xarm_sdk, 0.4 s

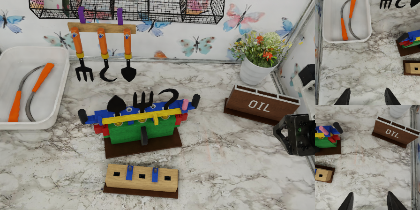R 233 -297 305, 56 5 -83, 9 -100 0, 48. L 229 302 306, 57 -5 -82, -8 -100 0, 49. Camera 1 -4 698, 59 -7 -80, -3 -100 6
right.set_servo_cartesian([232.9, -297.3, 305.2, 179.9, -34.2, 5.4])
right.set_gripper_position(429)
left.set_servo_cartesian([229.4, 301.8, 306.0, 179.9, -35.0, -4.6])
left.set_gripper_position(432)

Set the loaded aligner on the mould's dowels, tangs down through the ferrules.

finish()
